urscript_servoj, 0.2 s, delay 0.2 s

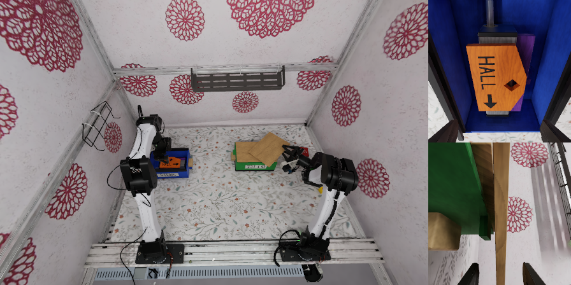R joints -21 130 53 76 -65 -89, 472 -318 98, 71 70 0, 0 0 100, 42. L joints 5 130 126 -86 9 -86, 432 311 126, 1 -16 -99, 100 -1 1, 81. Camera -115 52 888, 64 1 -77, -2 -100 -3
servoj([-0.3627, 2.2659, 0.9195, 1.3246, -1.1331, -1.5603]) # right
rq_move(139) # right
servoj([0.0863, 2.2651, 2.1911, -1.5065, 0.1547, -1.4952]) # left
rq_move(33) # left

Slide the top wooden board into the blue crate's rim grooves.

servoj([-0.3627, 2.2681, 0.9208, 1.3248, -1.1306, -1.5603]) # right
rq_move(255) # right
rq_move(34) # left
